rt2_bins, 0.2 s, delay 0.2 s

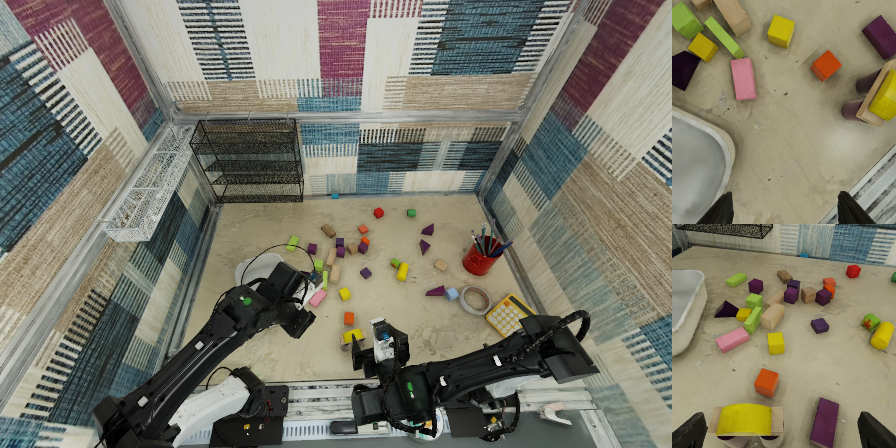R 117 -19 157, 91 22 -37, 24 -97 1, 92. L 169 160 174, 30 -31 -90, -72 -70 0, 61. Camera -119 76 889, 63 -2 -78, -4 -100 -1

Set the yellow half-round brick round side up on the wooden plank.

0 128 128 128 128 128 128 1 128 128 128 128 128 128 86
